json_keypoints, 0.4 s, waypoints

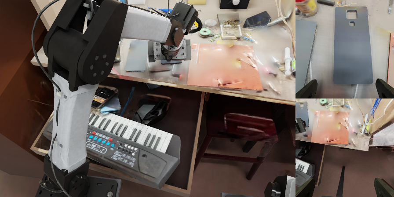R 271 -264 316, 49 3 -87, 5 -100 -1, 92. L 473 39 44, 58 10 -81, 15 -99 -2, 92. Camera -85 -5 560, 57 14 -81, 14 -99 -8
{"right": {"points": [211.9, -267.1, 420.6, 268.2, -207.8, 316.4, 273.5, -319.8, 315.8]}, "left": {"points": [403.1, 26.6, 140.5, 481.1, -16.6, 42.6, 464.4, 94.3, 44.6]}}

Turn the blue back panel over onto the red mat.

{"left": {"points": [467.6, 21.0, 139.0, 546.6, -23.8, 42.6, 530.0, 87.1, 42.7]}}
